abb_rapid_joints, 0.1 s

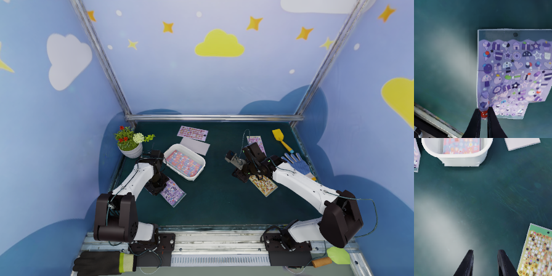R joints 32 82 61 -39 -11 -18, 276 -83 142, 31 42 -85, 80 -60 0, 29. L joints -3 82 52 -63 0 -55, 215 291 66, -4 0 -100, 78 -63 -3, 9. Camera -123 65 893, 64 -1 -77, 0 -100 1
T_ROB_R: MoveAbsJ [32.3,81.8,60.7,-39.3,-11.3,-18.2], vmax, fine, tool0;
T_ROB_R: g_MoveTo 28.5;
T_ROB_L: MoveAbsJ [-3.4,82.5,51.9,-62.5,-0.4,-54.7], vmax, fine, tool0;
T_ROB_L: g_MoveTo 8.8;

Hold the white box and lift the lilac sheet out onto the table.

T_ROB_R: g_MoveTo 27.7;
T_ROB_L: MoveAbsJ [-6.2,76.8,45.3,-60.2,-0.2,-58.5], vmax, fine, tool0;
T_ROB_L: g_MoveTo 1.9;
